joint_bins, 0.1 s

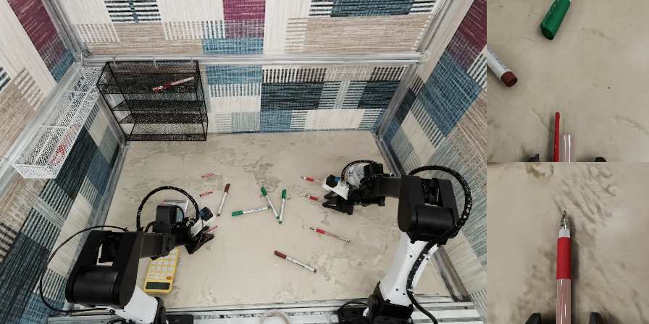R joints -11 115 63 -25 -47 -73, 388 -259 14, 29 68 -67, 92 -39 0, 32. L joints -5 89 24 9 37 42, 280 179 14, 38 -64 -67, -86 -51 1, 35. Camera -113 56 880, 63 -1 -78, -3 -100 -1

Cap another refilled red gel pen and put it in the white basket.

128 128 128 128 128 128 86 128 128 128 130 129 128 97
